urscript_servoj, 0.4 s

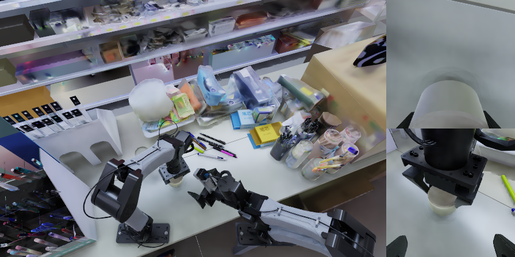R joints 57 52 12 14 0 0, 162 23 104, 49 76 -44, 84 -54 0, 92. L joints -29 90 56 -61 0 -60, 206 116 48, -8 4 -100, 51 -86 -7, 63. Camera -127 13 908, 56 3 -83, 1 -100 -3
servoj([0.9959, 0.9043, 0.2044, 0.2469, 0.0010, -0.0008]) # right
rq_move(2) # right
servoj([-0.5081, 1.5727, 0.9720, -1.0561, 0.0019, -1.0471]) # left
rq_move(80) # left

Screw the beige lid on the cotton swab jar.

rq_move(0) # right
servoj([-0.3592, 1.3148, 1.1080, -1.3756, 0.0030, -1.2852]) # left
rq_move(139) # left
